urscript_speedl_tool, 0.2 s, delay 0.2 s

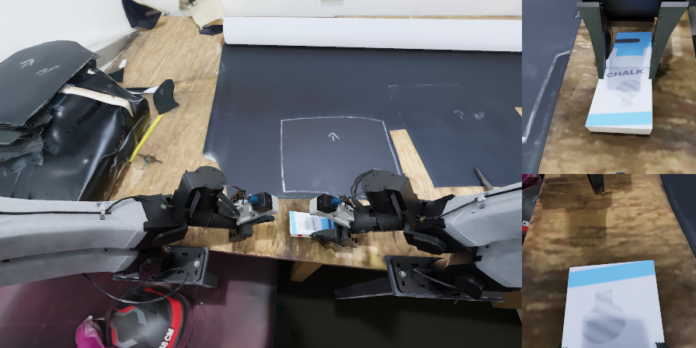R 105 513 168, -81 58 10, 13 1 99, 47. L -4 476 171, 85 52 9, 5 8 -100, 0. Camera 532, -4 85 53, 100 5 0

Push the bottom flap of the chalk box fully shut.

speedl(in_tool([-0.006, -0.004, 0.002, 0.05, -0.02, -0.02]), a=5) # right
rq_move(33) # right
speedl(in_tool([0.000, 0.000, 0.000, 0.00, 0.00, 0.00]), a=5) # left
rq_move(254) # left
